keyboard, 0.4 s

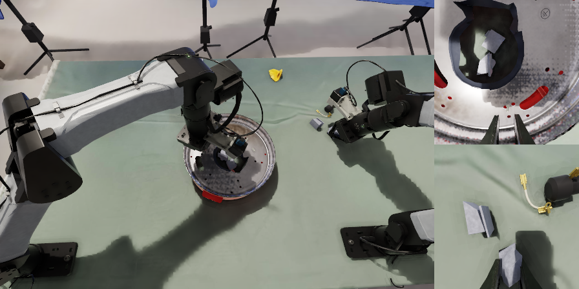R 383 570 336, -15 94 30, 89 0 46, 21. L -18 510 253, 8 99 -7, -48 -2 -88, 18. Camera 589, 3 89 45, 100 -3 0

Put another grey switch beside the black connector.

R> z26 L> a3 f10 s2
